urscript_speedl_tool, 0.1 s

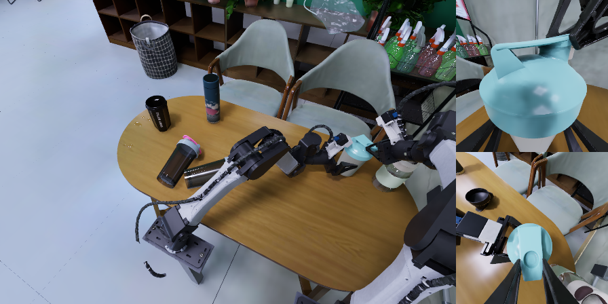R 471 541 457, -18 70 69, 95 -5 30, 33. L 445 635 491, 100 3 2, 2 1 -100, 80. Camera 714, 0 78 63, 100 0 0

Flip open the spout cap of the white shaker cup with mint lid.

speedl(in_tool([0.060, 0.002, -0.014, 0.00, 0.00, 0.00]), a=5) # right
rq_move(171) # right
speedl(in_tool([0.000, 0.000, 0.000, 0.00, 0.00, 0.00]), a=5) # left
rq_move(128) # left
